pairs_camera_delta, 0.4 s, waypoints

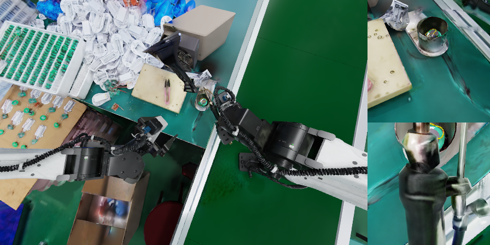R 134 -3 478, -23 -24 94, 87 -48 9, 32. L -59 17 453, 66 -50 56, 67 73 -14, 84. Camera 552, -2 -17 -99

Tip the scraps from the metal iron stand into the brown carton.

R: position x=+26 y=-32 z=-50 rotation rx=-0.9 ry=+3.4 rz=+9.2 grip=-32 | L: position x=+40 y=-6 z=+17 rotation rx=+2.6 ry=+0.4 rz=-9.0 grip=-1
